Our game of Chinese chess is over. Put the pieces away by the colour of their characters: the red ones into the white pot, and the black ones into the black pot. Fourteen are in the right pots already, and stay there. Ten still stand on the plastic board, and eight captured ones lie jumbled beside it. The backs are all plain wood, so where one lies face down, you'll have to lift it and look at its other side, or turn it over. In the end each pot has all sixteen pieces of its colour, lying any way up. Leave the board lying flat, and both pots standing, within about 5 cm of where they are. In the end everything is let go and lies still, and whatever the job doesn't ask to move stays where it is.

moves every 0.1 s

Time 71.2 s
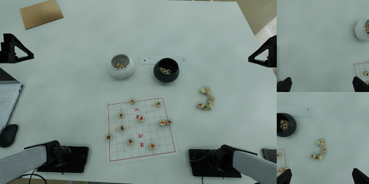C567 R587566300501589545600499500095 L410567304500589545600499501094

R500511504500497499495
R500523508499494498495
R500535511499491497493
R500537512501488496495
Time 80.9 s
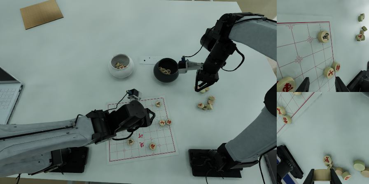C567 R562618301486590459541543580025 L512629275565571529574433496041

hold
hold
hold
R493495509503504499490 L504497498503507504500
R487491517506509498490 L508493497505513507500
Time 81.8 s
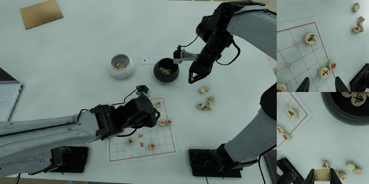C567 R554613309485595472554531578025 L516625276563574524578442475041

R479486532515526497490 L506495490509525515500
R479485534517526497490 L506494490509525515500
R479483536519526497490 L506494491509526515500
R479483537520526497490 L505494491509526515500
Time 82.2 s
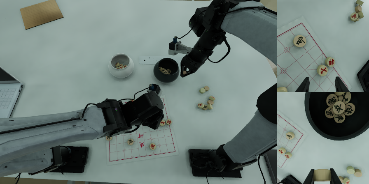C567 R547611316484598486571522567025 L520623275558579519576456452041

R480484539521525496490 L504495492508526515500
R482486540521525496490 L504494491508525515500
R485489539520523496490 L504494491508525514500
R487491538518521497490 L504494490508525514500
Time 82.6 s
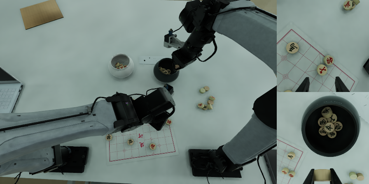C567 R540610323487599501583511555025 L523621274551584515568470433041

R490493535516519498490 L504495491508525514500
R492496533515516498490 L504494491508525515500
R494501529513514498490 L505495492509525515500
R495504526511512498490 L505495492509525515500
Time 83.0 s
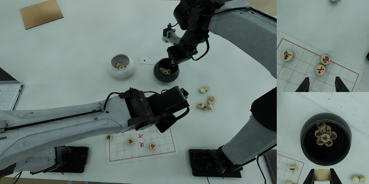C567 R536609328489599511589505546025 L527619272545589512553484417041

R496506524509510498490 L504500493509524515505
R497507522508509498490 L503504493509524515505
R497506520507507499490 L499512494507519513500
R497504519507505499490 L495518495505514511500
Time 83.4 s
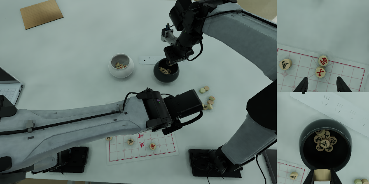C567 R535611331490599514591503541025 L530621270536592511536497407045

R498502518507504499490 L493519497502509509500
R498502518507504499490 L494518499501505507500
R499500517506504499490 L494512499500503505500
R499499516506503500490 L495511498499502504500
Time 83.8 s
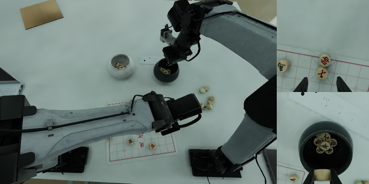C567 R534612332491599514591503540025 L529626270532594511532500405045

R500498515506503500490 L495511498499502504500
R501498513506503500490 L496510498499502503500
R501498513506503500490 L495511498499502504500
R501498513506503500490 L495511498499502503500
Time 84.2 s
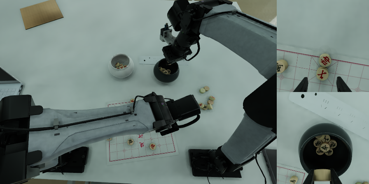C567 R534612333491598516592502540025 L529628270530595511532501405045

R501498511505503499490 L496508498499501503500
R502499508504502499490 L496509498499501503500
R502500505 L496509498498501503500
R501500502 L496509498498501503500
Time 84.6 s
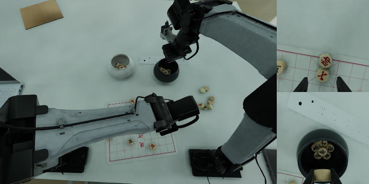C567 R534612336492598520592500538025 L528630270529595511532501405045

L496509497498501503500
R501501498 L496507497498501503500
R501501498 L496505497
R501501498 L496504498
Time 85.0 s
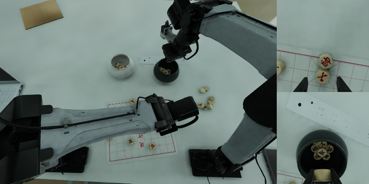C567 R534612336492598520592500538025 L528631269528595511532501405045

R501501498 L497503498
R501501498 L497503498
R500501498 L497503498
L497501498
L498500498
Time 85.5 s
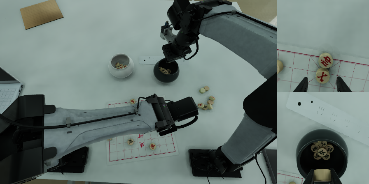C567 R534612336492598520592500538025 L527632269527596510531501405045

hold
hold
hold
L501498500
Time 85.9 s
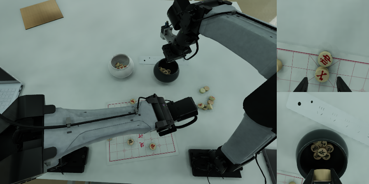C567 R534612335492598520592500538025 L527632269526596509531501405045

L501498501
L501498501
L501498501
L501498501
L501498501
R500510499497500499490 L501498501
R500520499495500498490 L501498501
R501530498492500497490 L501498501
R501537498490500497490 L501498500
R501535497491500497490 L503502500
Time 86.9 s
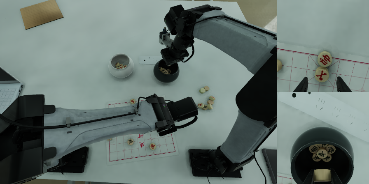C567 R534620335495599513592500538025 L527632269526596509531501405045

R501530498493500497490 L504507501
R501520499495500498490 L502511501500500501500
R501516499496500498490 L501516501
R501512500497500499514 L499518500499500503500
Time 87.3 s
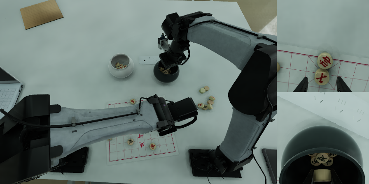C567 R535625334497600508592500538026 L527634269525596509531501405045

R500508501498500499512 L498519500499500503500
R499492503502500501509 L496518499499500504500
R499477505506500503500 L496516499499500504500
R502463502509501504500 L496513499499500503491
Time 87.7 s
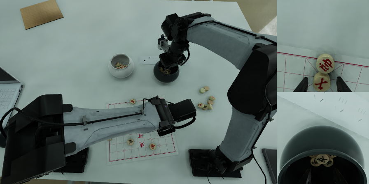C567 R535625334497600508592500538036 L527638269522597508531501405043

R505450500511501504500 L497511499499500503491
R506451498510501504500 L497509499500500502495
R513465492509508503500 L498508499500500502477
R522482484507516501500 L498507500500500502477
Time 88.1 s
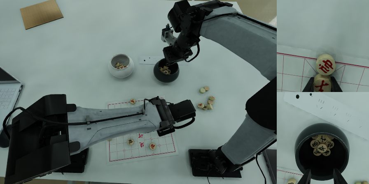C567 R536613331494598517593500536036 L526639269521597507531501405025

R529493480507523500500 L497498501500500502488
R529492486511527501500 L496489502500500502490
R526490494514528501500 L490480511500498501490
R524491497515528501500 L484473519500496501490
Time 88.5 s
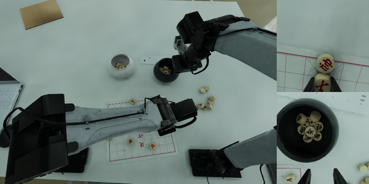C567 R544614322499598520599498517036 L527638269521598507530501405024

R517491504513522501500 L484475518500496500490
R518493503512523501500 L482469524501493499490
R519494501512524501500 L482468526501492498490
R524495496513527501500 L479468531502491498490
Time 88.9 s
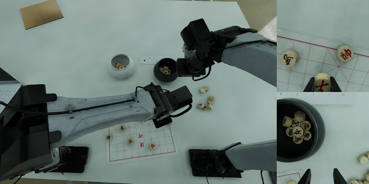C567 R550616318505596527600497493036 L521632277519598508537501407024

R525494495514529500500 L476469535502489498490
R525493497515530500500 L475471536502489498490
R524494497515530500500 L475472535502488498490
R524496496514530500505 L475474535502488498490
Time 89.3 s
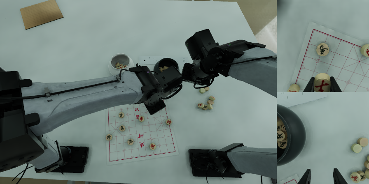C567 R557617313514594532594498467037 L514626289519598511549501413024

R524496495514530500505 L474475535502488498490
R524496495514531500500 L474476535502487498490
R524496494515531500500 L474477535502487498490
R525496494515531499500 L474478535502486498490
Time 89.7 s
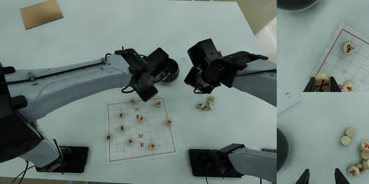C567 R563619308523591534582501442041 L506622300517598514560501420024

R525497493514530499500 L474478536502486497490
R526497492514530499500 L474480536503486497490
R526498491514530499500 L474481536503485498490
R527498489514530498505 L474483536502486498490
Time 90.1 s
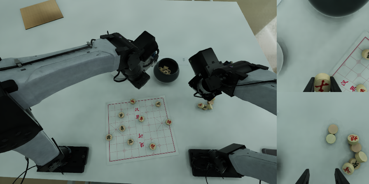C567 R569621303533588534563506423042 L498618312517597518570501429024

R527498489514530498505 L474485536502486498490
R529499487514530498500 L472491537501486499490
R530501485514530498500 L472497535500486500490
R530502485513529498500 L474501534499487501490
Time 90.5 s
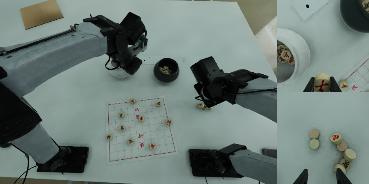C567 R576624297542586530541512409045 L491613325517596523579500439024

R528503486512527497500 L475504532498487501490
R523504489511521497500 L477505528498489501490
R519506491509516497500 L478505525499490501490
R513501497508510497500 L485504515499493501490
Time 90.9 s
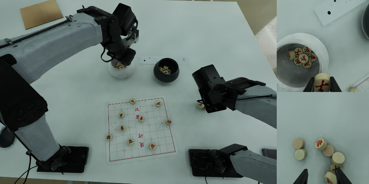C567 R581628292548584527523517404045 L484613335515596525585500447024

R510501500505507497500 L488504513499494501490
R508502502503504496500 L489504512499495501490
R508502501502503496500 L490505511499495501490
R509504499500503496500 L488506511498495501490
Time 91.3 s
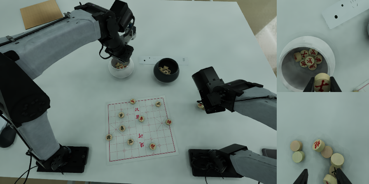C567 R581629292548583527520519404045 L482613338515596526586500450024

R508504499500502495500 L489505510498496501490
R508503500500502495500 L491505508498496501490
R508503499500502495500 L491505507499497501490
R507503500500502496500 L491506506499497501490
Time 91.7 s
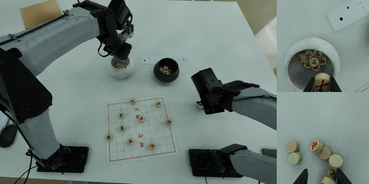C567 R582631291549583525520518404045 L480613341514596526588500452024

R507502500500502496500 L493505506499497501490
R507502500500502496500 L493506507499497501490
R507502499499502496500 L493505507
R507501499500502496500 L492506506
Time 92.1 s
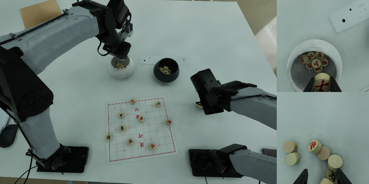C567 R582632291549584524520517403045 L479613342514596526588500453024

R507500499500502496500 L492505506
R507498500501502496500 L493505505
R507498500501501496500 L495505503
R507498500501501496500 L496506501
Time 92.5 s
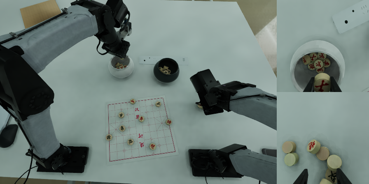C567 R582633291549584524520516403045 L478612344513596526589500454024

R507498500501501496500 L496506501
R506497501501501496500 L496506501
R504498501 L496506501
R503499501 L496505501
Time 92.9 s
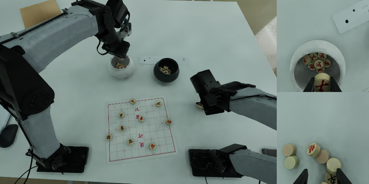C567 R584632291552582524520516403045 L478613344513596526589500454024

L497504501
L498502500
hold
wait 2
R502508492494503499500 L498505506
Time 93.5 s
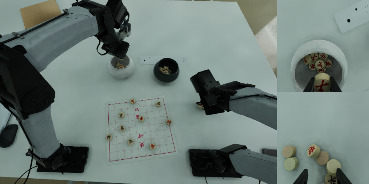C567 R584632291553581524519516403045 L477614344513596525589500455024

R505515484489505498500 L496511513501498500490
R504513488493506499500 L496517512500498500490
R501506496500507501500 L498519509499498501490
R498500501503505502500 L501518505498499501490
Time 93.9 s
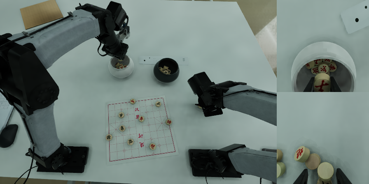C567 R585636288556582516514510401045 L476619346511597523590500456024

R498499501502503502500 L502519502498500501490
R498499501 L502520502497500501490
R498499501 L502519501497500501490
L501517498496500502490
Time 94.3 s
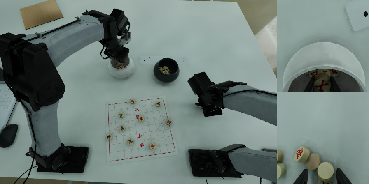C567 R585636288556582516512511401045 L475626346508598518590500456024

R498499501 L501513495496500502490
R499504498498500500500 L502506496498500501514
R500509495495500499500 L502501498499500500513
R500511494493500499500 L504486500503500499509
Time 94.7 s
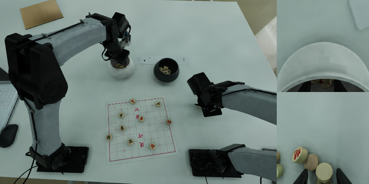C567 R586637287556581514512508401045 L475629345507598516590500456036

R500510494494500499500 L504473501506500497500
R500506497496500500500 L505458501508500496500
R499503498 L505444501511500495500
R499502499 L506437500512500494500
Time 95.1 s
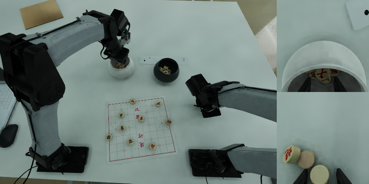C567 R586639286557581510512504401045 L475624345509598519590500456036

R499502499 L512442489510499493500
R499502499 L517454477507498492500
R498502499498500500491 L522471464503496491500
R498501499499500500491 L525483457500495489500
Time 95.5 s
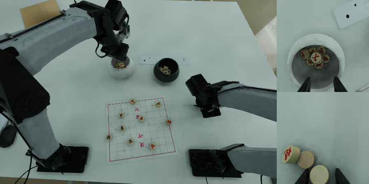C567 R586640286558581510512504401039 L478614338513596523590498457036

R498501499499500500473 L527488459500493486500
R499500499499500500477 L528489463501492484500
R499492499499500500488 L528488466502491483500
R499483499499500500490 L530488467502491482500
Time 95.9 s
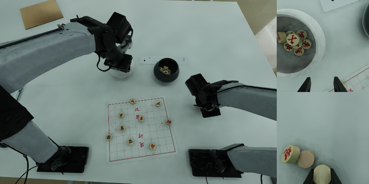C567 R586639286557581509511503401025 L483616325521596520592488463036

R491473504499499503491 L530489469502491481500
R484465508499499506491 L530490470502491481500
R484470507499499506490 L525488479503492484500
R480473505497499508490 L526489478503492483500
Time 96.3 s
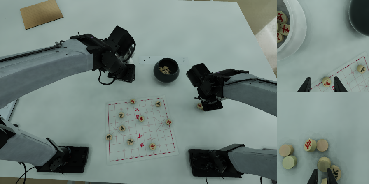C567 R582630291553584511512506401016 L489617315529594520593477470036

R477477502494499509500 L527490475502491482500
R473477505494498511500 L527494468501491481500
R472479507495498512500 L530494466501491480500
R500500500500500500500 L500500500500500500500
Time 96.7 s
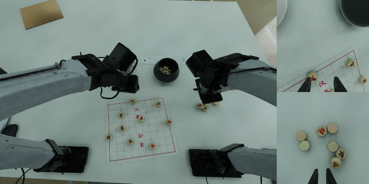C567 R574622295543589511512506401014 L494621303539590520591466477036

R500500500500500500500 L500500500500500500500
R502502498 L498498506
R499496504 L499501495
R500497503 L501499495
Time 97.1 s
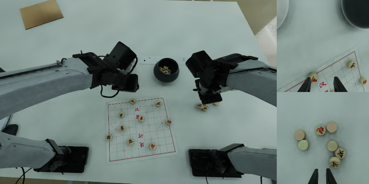C567 R574623295543590510512505401014 L494621306538590520592467478036

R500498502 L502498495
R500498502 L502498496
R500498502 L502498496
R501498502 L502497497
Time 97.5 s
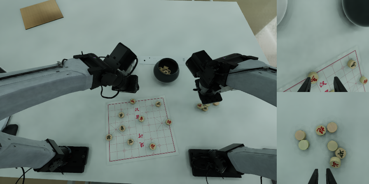C567 R574623295543590510512506401014 L494622305537591519592467477036

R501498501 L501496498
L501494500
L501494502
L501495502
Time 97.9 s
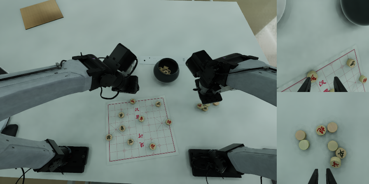C567 R574623295543590510512506401014 L494621304538590520591466477036

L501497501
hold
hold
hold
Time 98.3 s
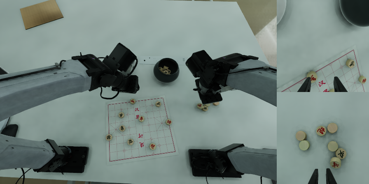C567 R574622295544589511512506401014 L494621304538590520591466477036

R506500501501493502522
R512501502502486505522
R515502502502480507512
R514505503501476509500
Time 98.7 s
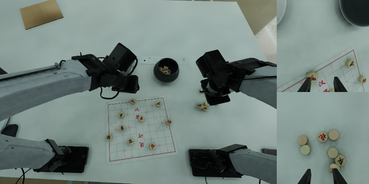C567 R580621295540590518521510403036 L494620304538590520591466477036

R509509506500472510500
R506512507500470511500
R503515505501470511500
R501517506502470511500
